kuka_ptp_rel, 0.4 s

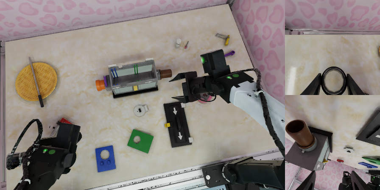R joints 8 93 57 -29 -37 100, 340 -159 107, 25 64 -73, -95 2 -31, 59. L joints -20 79 34 -45 -55 -107, 222 369 92, 27 77 -57, 96 -18 22, 41. Camera 156 3 767, 27 -6 -96, -21 -98 0

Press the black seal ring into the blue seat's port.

R: PTP_REL {A1 -0.17, A2 1.06, A3 3.57, A4 -9.08, A5 -3.24, A6 -0.28}
R: GRIP(59.0)
L: PTP_REL {A1 -5.05, A2 0.26, A3 4.01, A4 2.15, A5 0.83, A6 0.79}
L: GRIP(30.2)
